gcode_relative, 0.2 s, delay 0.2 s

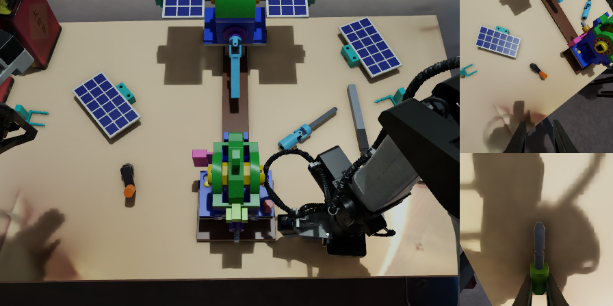R 215 -198 17, 0 0 -100, 100 -7 0, 15. L 301 281 308, 29 -37 -88, -56 -81 16, 28. Camera 12 -7 856, 41 0 -91, -1 -100 -1

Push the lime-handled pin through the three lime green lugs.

T1 G91 G1 X0.1 Y-0.3 Z5.3 A-0.1 B0.1 C0.0 S0.0
T2 G91 G1 X0.0 Y0.0 Z0.0 A0.0 B0.0 C0.0 S28.6
